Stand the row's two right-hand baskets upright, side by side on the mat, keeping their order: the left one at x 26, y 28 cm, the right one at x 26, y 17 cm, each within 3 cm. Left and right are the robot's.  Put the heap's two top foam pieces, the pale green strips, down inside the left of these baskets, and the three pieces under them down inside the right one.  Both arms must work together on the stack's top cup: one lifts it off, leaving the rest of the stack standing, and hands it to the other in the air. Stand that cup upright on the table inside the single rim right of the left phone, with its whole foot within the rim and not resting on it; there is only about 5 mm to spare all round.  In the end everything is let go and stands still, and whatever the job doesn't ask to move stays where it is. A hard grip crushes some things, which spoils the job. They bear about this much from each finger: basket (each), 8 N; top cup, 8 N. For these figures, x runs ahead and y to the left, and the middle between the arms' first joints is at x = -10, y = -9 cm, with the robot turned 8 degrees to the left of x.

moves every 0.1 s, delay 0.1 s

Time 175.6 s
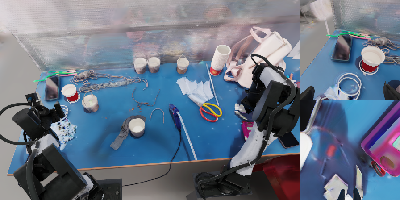C557 R620695359513598483427499432013 L386668354468535588594500535088

R490508495499500501509
R490506497
R491502500
R492503502
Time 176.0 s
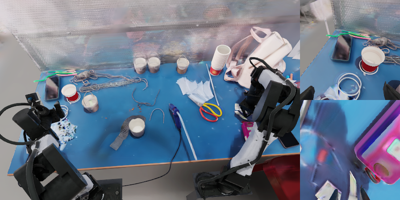C557 R619697357512597481427496432025 L386668354468535588594500535088

R493505502
R493508501
R493507501
R494504502
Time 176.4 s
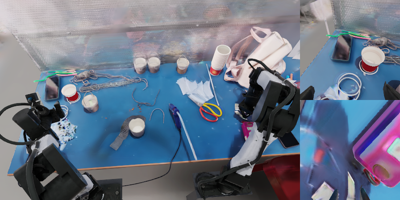C557 R618699356513597482427497432025 L386668354468535588594500535088

R494502502
R495502502
R495502502
R495501502
R496501502
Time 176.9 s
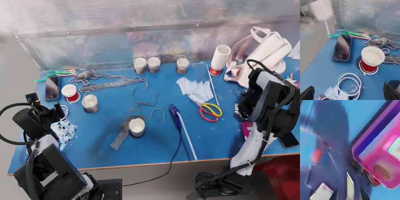C557 R617699356513597482427497432025 L386668354468535588594500535088

R497500501
R498500501
hold
hold
